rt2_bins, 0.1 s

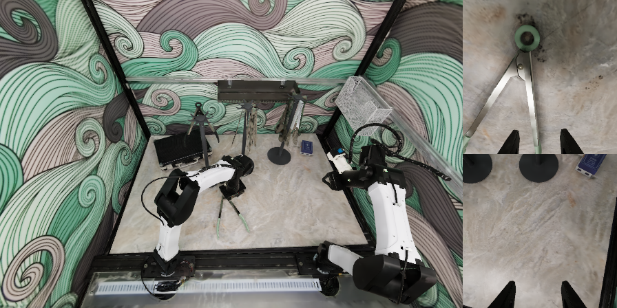R 257 -331 241, 54 16 -83, 27 -96 0, 44. L 270 49 71, 2 -4 -100, 48 -88 4, 39. Camera -147 74 865, 65 -2 -76, -2 -100 1

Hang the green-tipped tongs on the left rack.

0 128 128 128 128 128 128 134 128 128 128 128 128 128 149
